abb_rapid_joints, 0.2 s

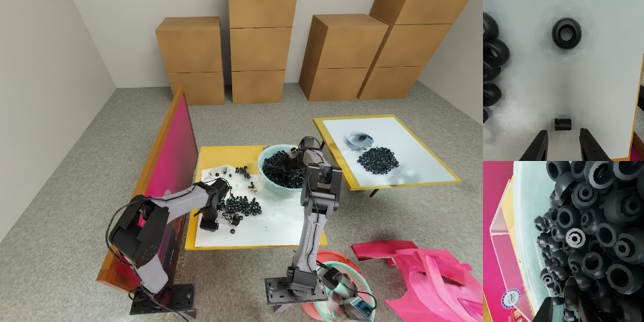R joints -15 124 96 -42 -44 21, 494 -235 88, 41 61 -67, -30 -61 -74, 24. L joints -34 99 61 -52 2 66, 238 65 33, -2 -2 -100, -98 18 2, 31. Camera -130 -35 831, 67 -4 -74, -6 -100 0
T_ROB_R: MoveAbsJ [-14.6,124.3,96.2,-42.1,-43.7,21.4], vmax, fine, tool0;
T_ROB_R: g_MoveTo 23.6;
T_ROB_L: MoveAbsJ [-34.4,98.8,61.4,-52.4,2.2,65.7], vmax, fine, tool0;
T_ROB_L: g_MoveTo 31.0;

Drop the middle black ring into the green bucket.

T_ROB_R: MoveAbsJ [-16.3,122.3,99.7,-51.3,-42.4,16.7], vmax, fine, tool0;
T_ROB_R: g_MoveTo 24.0;
T_ROB_L: MoveAbsJ [-34.4,100.0,59.2,-48.4,2.1,65.0], vmax, fine, tool0;
T_ROB_L: g_MoveTo 31.2;
